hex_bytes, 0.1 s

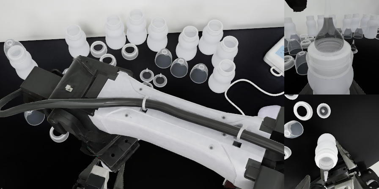R -61 600 154, 5 100 -2, 74 -6 -67, 59. L -68 702 151, 30 7 95, 95 2 -31, 48. Camera 745, 0 92 40, 100 0 0

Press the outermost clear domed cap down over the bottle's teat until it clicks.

8CB8097F27EF82284E5818008008008008008009B6
